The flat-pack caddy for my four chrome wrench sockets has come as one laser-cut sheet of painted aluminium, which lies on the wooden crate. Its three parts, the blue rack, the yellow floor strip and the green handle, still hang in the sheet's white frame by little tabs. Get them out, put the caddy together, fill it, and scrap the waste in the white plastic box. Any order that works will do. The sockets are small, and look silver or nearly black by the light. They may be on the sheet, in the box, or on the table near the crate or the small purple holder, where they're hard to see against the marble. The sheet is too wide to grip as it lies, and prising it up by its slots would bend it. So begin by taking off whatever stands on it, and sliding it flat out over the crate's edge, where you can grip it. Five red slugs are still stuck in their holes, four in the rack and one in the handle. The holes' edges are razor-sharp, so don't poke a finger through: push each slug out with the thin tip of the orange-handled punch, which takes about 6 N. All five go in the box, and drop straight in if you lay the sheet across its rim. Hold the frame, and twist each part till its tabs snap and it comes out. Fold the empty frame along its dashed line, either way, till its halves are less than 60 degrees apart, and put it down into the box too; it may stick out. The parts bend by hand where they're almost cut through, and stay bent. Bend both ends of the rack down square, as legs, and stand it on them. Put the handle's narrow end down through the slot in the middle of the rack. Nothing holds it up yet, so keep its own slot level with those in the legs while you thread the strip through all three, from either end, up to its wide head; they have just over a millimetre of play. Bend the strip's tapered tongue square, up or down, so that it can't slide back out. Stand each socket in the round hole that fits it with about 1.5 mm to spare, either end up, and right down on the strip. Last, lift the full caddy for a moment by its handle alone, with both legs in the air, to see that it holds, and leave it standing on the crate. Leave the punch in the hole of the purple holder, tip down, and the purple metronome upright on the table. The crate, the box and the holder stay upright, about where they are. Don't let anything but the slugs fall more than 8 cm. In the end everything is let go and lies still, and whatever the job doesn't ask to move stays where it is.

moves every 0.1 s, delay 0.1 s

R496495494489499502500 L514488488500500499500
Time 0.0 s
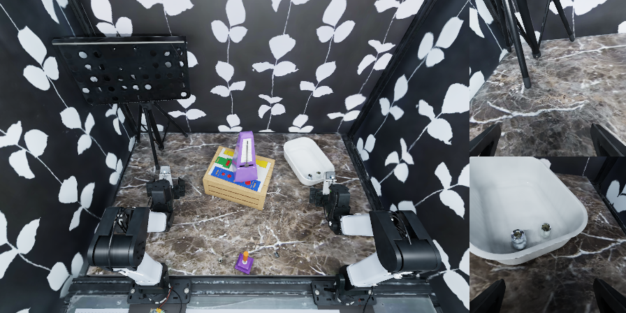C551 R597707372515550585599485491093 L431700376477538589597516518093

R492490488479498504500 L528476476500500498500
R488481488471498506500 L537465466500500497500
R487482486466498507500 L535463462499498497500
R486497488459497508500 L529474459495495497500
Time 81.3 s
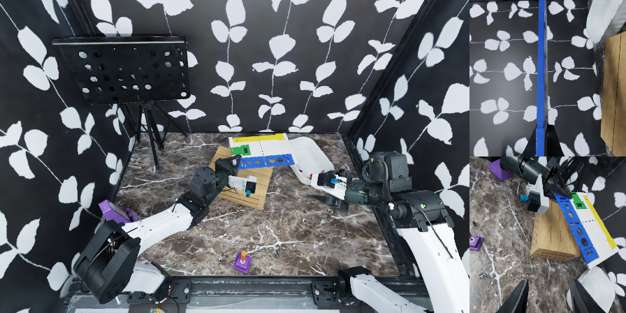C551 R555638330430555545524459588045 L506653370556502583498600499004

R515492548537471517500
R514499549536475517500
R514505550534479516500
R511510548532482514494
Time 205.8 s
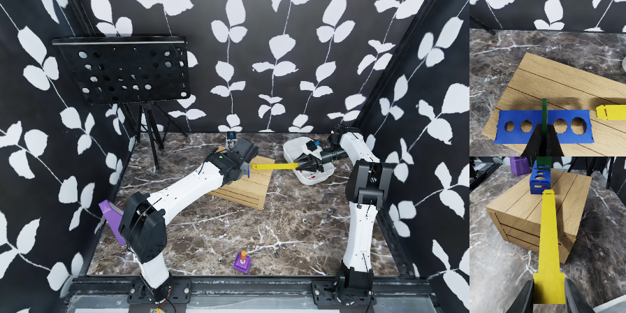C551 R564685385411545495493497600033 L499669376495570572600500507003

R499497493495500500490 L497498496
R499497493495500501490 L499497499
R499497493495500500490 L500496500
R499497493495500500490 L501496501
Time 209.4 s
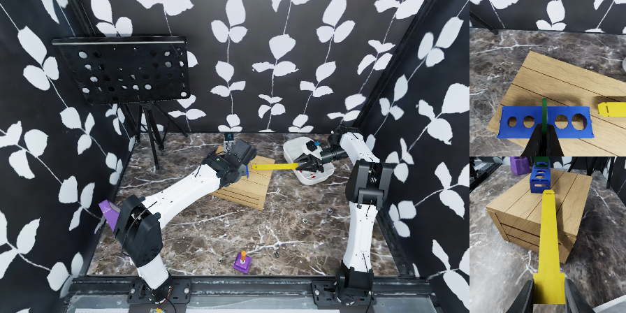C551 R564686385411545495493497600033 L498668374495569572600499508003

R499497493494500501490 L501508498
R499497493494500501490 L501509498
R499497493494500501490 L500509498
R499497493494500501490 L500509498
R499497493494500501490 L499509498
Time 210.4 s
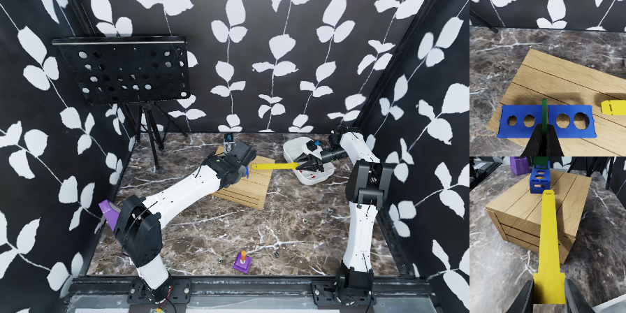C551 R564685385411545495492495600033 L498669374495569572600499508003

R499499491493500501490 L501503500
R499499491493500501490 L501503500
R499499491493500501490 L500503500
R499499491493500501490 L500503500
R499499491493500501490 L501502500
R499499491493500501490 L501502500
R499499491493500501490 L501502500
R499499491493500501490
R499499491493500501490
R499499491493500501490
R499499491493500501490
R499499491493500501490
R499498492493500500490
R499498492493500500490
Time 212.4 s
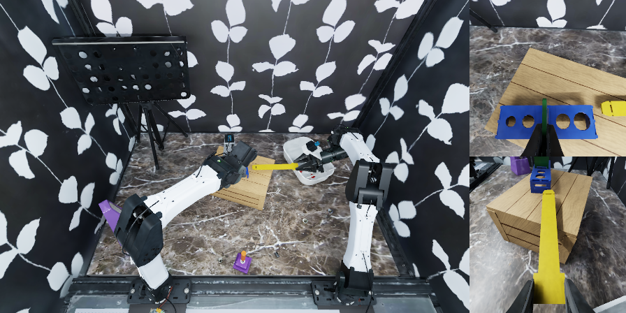C551 R564687384411545494492499600033 L498670374494569572600500508003

R509488485501505500490 L500506500
R511484489506505498490 L501506501
R511486493509505497490 L501506501
R511490497511505497490 L502505502500502499498
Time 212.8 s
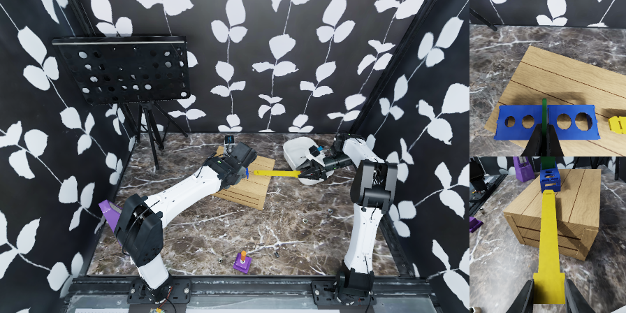C551 R566687377410542492496510599033 L498671374494570571600500508003

R511494500513505497490 L504503502500503499498
R512497503515505496490 L507501503501505499498
R513498506517506496490 L508501504501507498498
R510498513519504496490 L510500505501508498498
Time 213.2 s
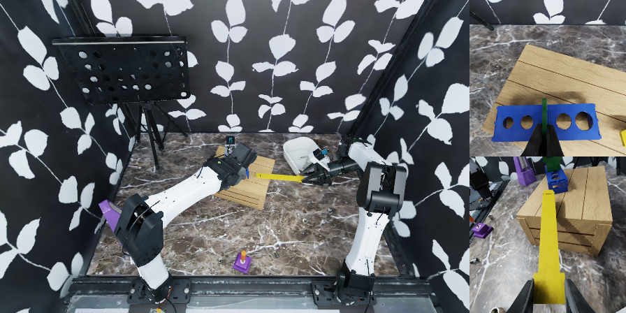C551 R568685370409541493501518598033 L498673374496570571600501505003

R507498518520503496490 L511499506501509498498
R504498521520501495490 L511497506502508498498
R503499520520501496490 L511497506502507498498
R501498520520501496490 L509497506502505498498
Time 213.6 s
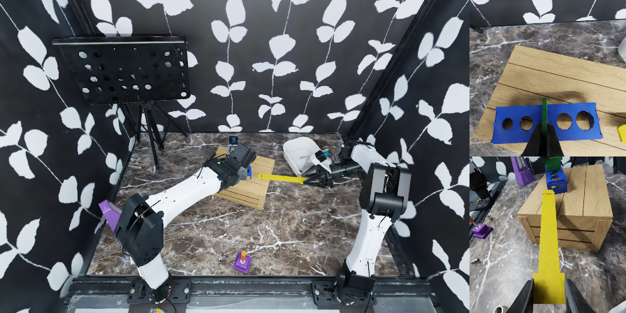C551 R569685368409542496504518598033 L501673374501571571600501497003

R499497519520501496490 L507498505501504498498
R498497520519501496490 L505498505501501498498
R497496520520501496490 L504498505501498498498
R498496520519500496490 L504497505502498497498
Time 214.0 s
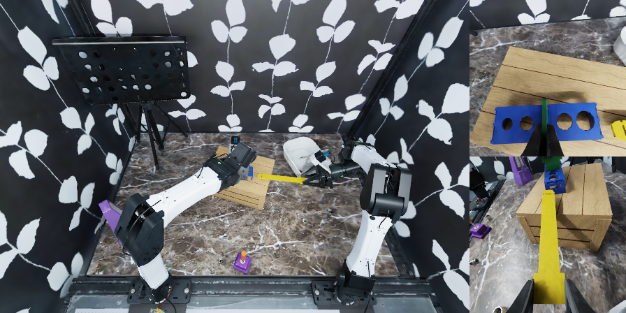C551 R569686368409542497505518598033 L502674374504571570600501493003

R499496520519500497490 L503494505502498497498
R501496521520500497490 L502491504503498497498
R502496521520500497490 L503491504503498497498
R502496521520500497490 L503491504503498497498
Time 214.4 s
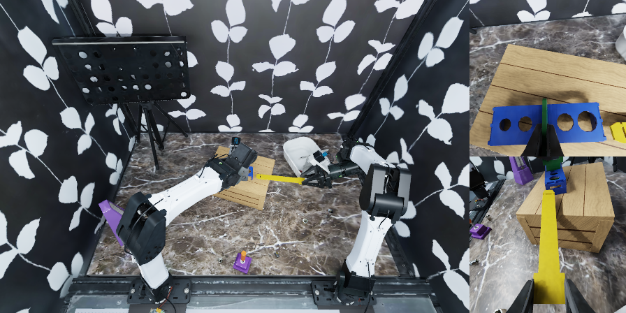C551 R568686368410543497505518598033 L502675374503572570600502493003

R502496521520500497490 L502491505503498497498
R502496520519500497490 L501492505503498498498
R502497518517500498490 L501494504
R502500516514500498490 L501496502
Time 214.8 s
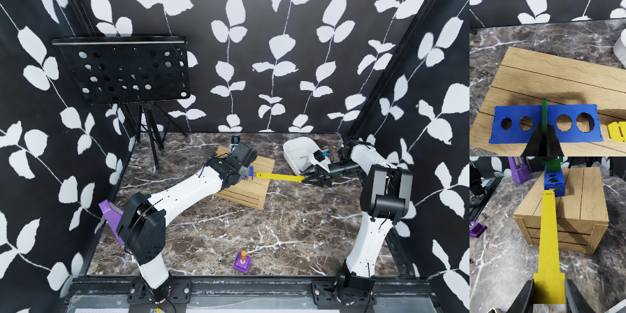C551 R568684369410544499505511599033 L503674375504571571600500495003

R502503514510500498490 L500498502
R502504511508500498490
R502503509506500499490
R501503506504500499490
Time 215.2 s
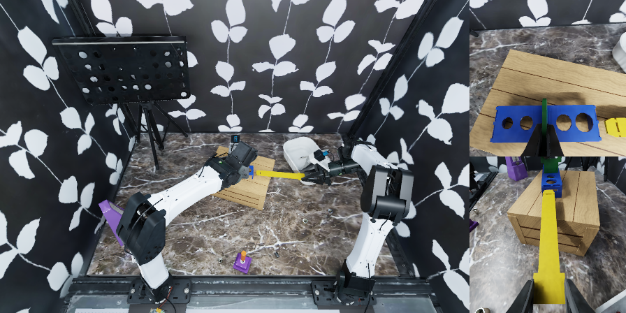C551 R568684372410544503505504600033 L503673376504570572600499496003

R501502503
R501501502
hold
hold
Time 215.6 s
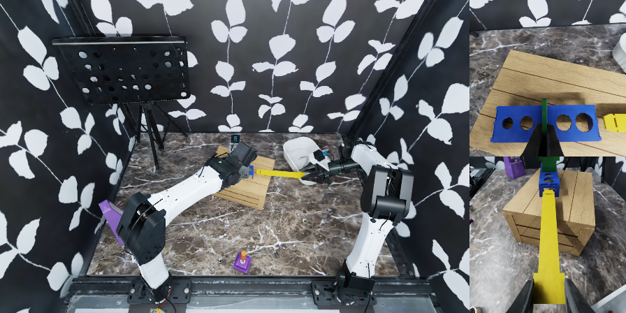C551 R568685373411545504505500600033 L503673376504570572600499496003

hold
R498501500 L501501499
R496500501 L502501498500500502498
R495500502
R494500502500499499490
R494500502 L499501498
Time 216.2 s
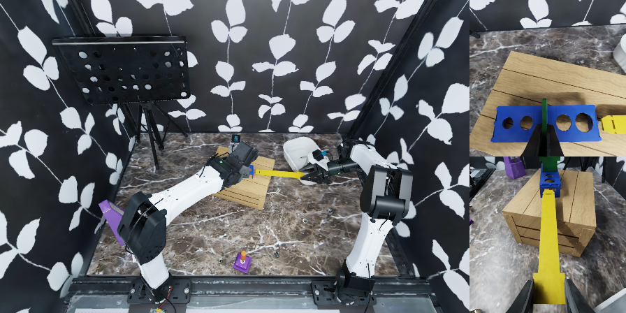C551 R567685373411545504505501600033 L503673376503569572600500496003

R494499502 L499501498
R495500502 L499501498
R496500502 L499501498
R498500501 L499501498
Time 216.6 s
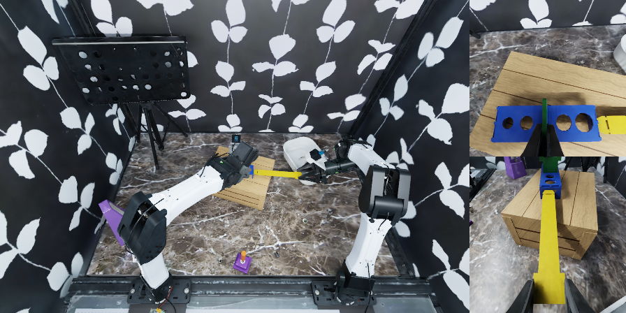C551 R565685374411545503504501600033 L503673376502569572600500496003

R499501500 L499501498
R499501499
R499502499
R499503498
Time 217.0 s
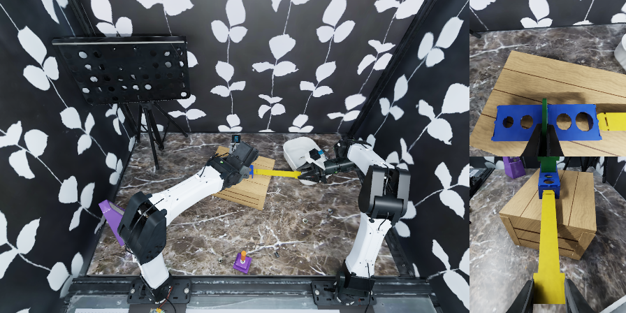C551 R565685374411545504504501600033 L503673376502569572600501496003

R499503498
R499504497
R498504497
R498505497
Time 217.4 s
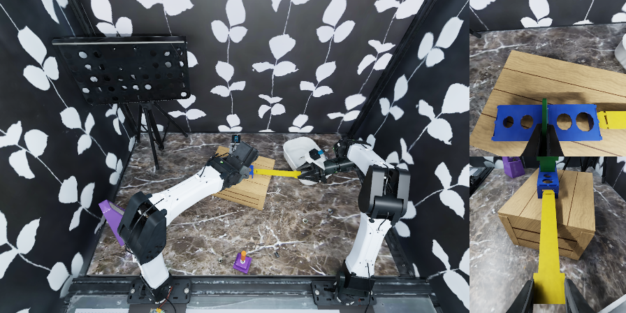C551 R565685375411545504504500600033 L503673376502569572600501496003

R498505497
R499505497
R499506497
R498506497
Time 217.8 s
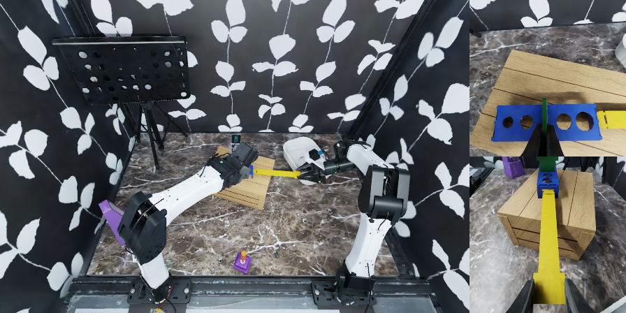C551 R565686375411545504505500600033 L503673376502570572600501496003

R498506497
R498507497
R499507497
R498507497
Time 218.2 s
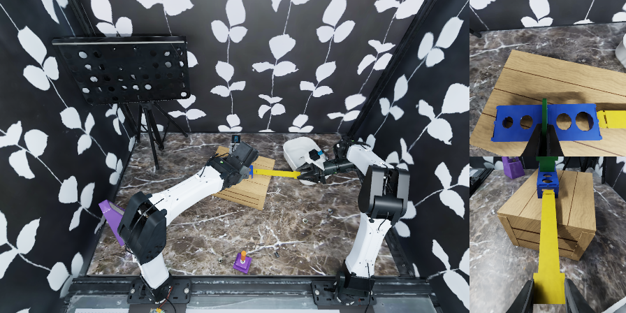C551 R565686375411545504505500600033 L503673376502570572600501496003

R497506497
R495506497
R494505497
R492503497
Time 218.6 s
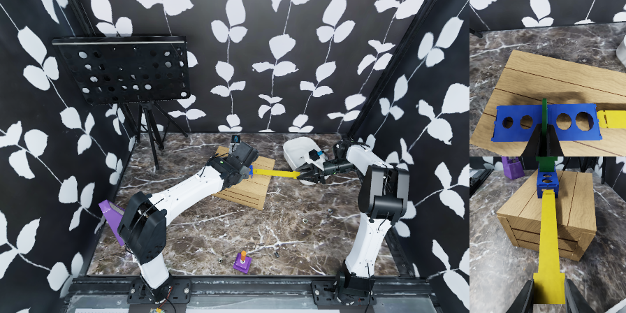C551 R564686375410544504505500600033 L502673376501570572600502497003

R492501498499499496490 L502500500
R494500497499499496490 L502500500
R497499498500500495490
R497498499500500495490
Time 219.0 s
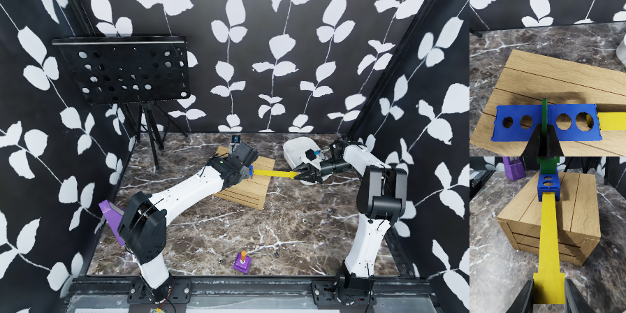C551 R561686374410544503504502600033 L502673375501570572600502496003

R498498499501500495490
R497497500501500495490
R497496500501500494490
R498497500501500495490
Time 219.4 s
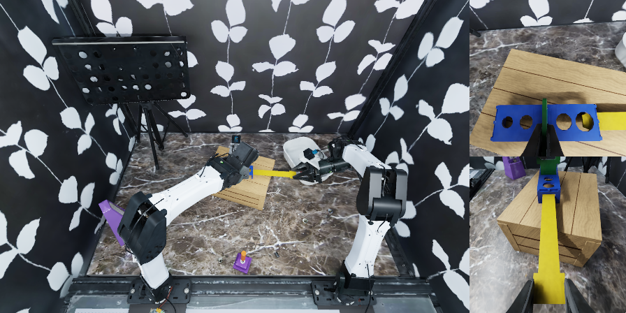C551 R560685374411546503504502600033 L503673375502570571600501496003

R496497501501500495490
R495498502502500496490
R495498502502500496490
R495498502502500496490
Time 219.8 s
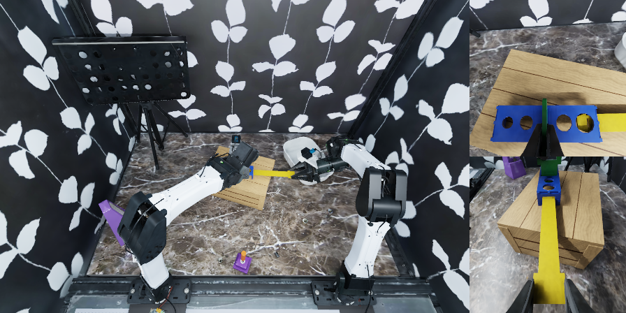C551 R558684374412548502504503600033 L503673375502570572600501496003

R495498502502501496490
R495498501502501496490
R495499501502500496490
R494500500501500497490
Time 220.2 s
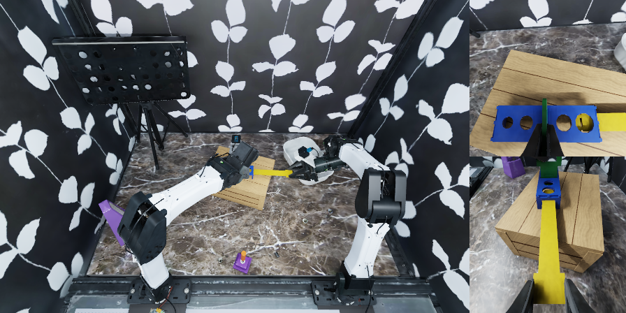C551 R556683375413549502504502600033 L503673376502570572600501496003

R495501500
R494501500501501497490
R493500500502501497490
R494500500502501497490
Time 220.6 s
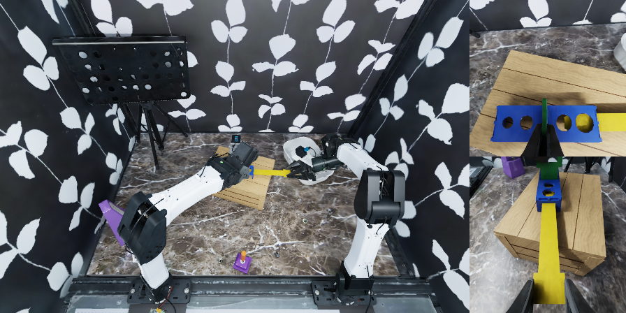C551 R554683375413550502504503600033 L503673376502570572600501496003

R494500501502501497490
R494501501501501497490
R494501500
R497501500
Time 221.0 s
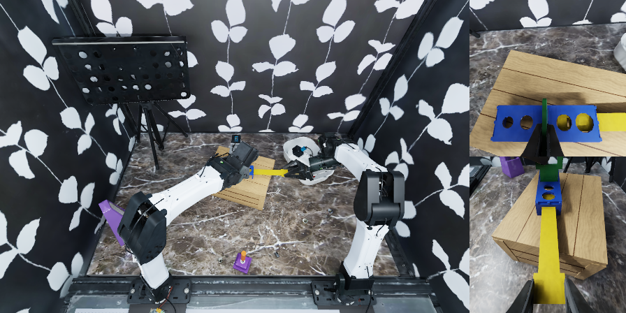C551 R551683375414551502504502600033 L503673376502570572600501496003

hold
R502501500
R502501500
R502501500
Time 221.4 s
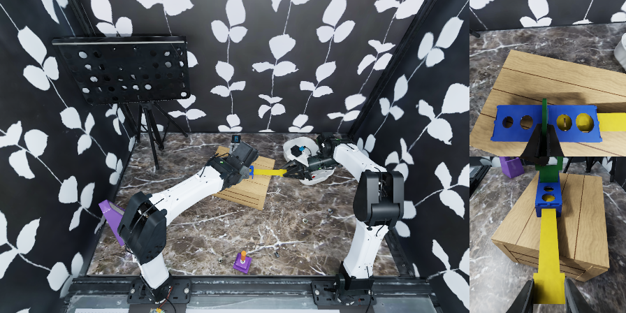C551 R550683375414551502504503600033 L503673376502570572600501496003

R502501500
R501502500
R501502500
hold
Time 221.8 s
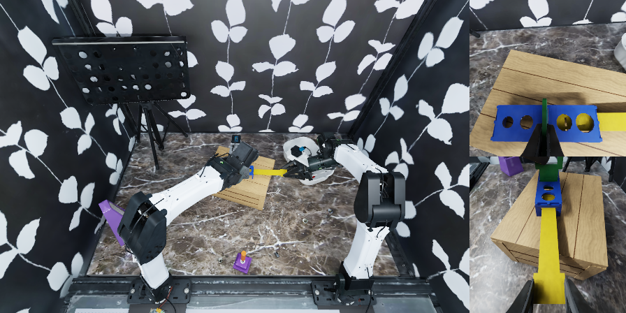C551 R550683375415552503505501600033 L503673376502570572600501496003

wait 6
R498502500 L500499499
R496503500 L500498499500501500498
R493503499500500501490
R491504499
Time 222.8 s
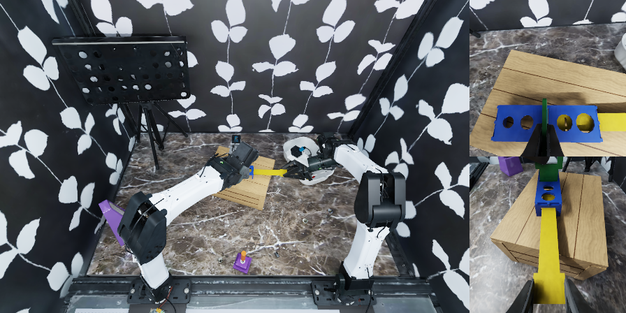C551 R550683375415552504505501600033 L503673376502570572600501496003

R492503500
R493503500
R494503500
R495503500
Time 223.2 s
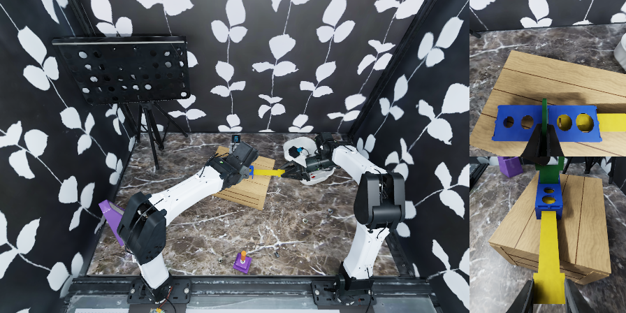C551 R548683375414551504505500600033 L503673376502569572600501496003

R496502500 L500501500
R497502500 L500502500
R498502500 L501503500
R498502499 L501503500
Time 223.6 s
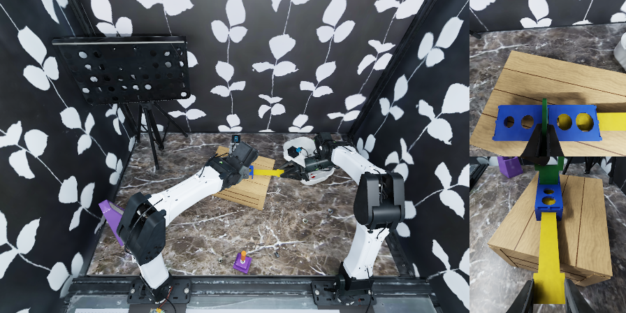C551 R547683375414551504505500600033 L503672375502569572600501496003

R498502499 L502503500
R498502499 L502504500
R498502499 L502503501
R499502499 L501503501
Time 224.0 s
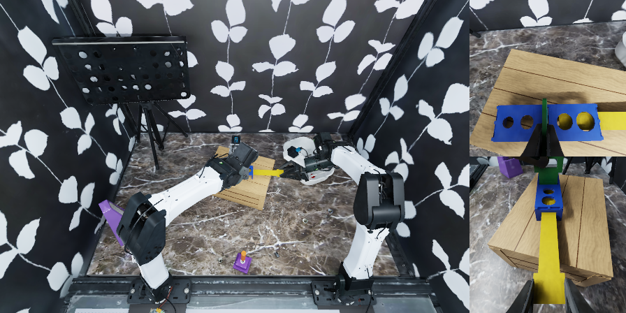C551 R547683374414551504505501600033 L502673375502570572600502495003

R499502499 L502503501
R498502499 L502504501
R499502500 L502503502
L502503502
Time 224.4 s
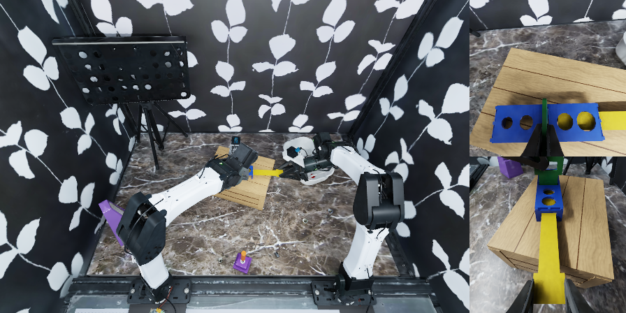C551 R546683375414551504505501600033 L502674375502570572600502495003

L503504502
R500502500 L503504502
R499501500 L503504502
R498502500 L503504502
